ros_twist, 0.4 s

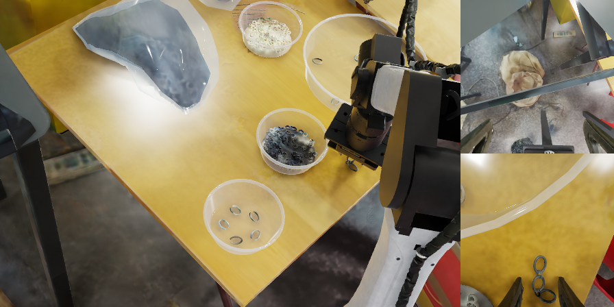R 335 -384 14, 17 -19 -97, -75 -66 0, 39. L 270 244 312, 46 1 -89, 2 -100 -1, 93. Camera -107 74 835, 50 -27 -83, -32 -94 11

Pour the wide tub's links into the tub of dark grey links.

right_twist: {linear: {x: 0.001, y: -0.002, z: 0.124}, angular: {x: 0.00, y: 0.00, z: 0.00}}
right_gripper: {position: 0.040}
left_twist: {linear: {x: 0.000, y: 0.000, z: 0.000}, angular: {x: 0.00, y: 0.00, z: 0.00}}
left_gripper: {position: 0.093}
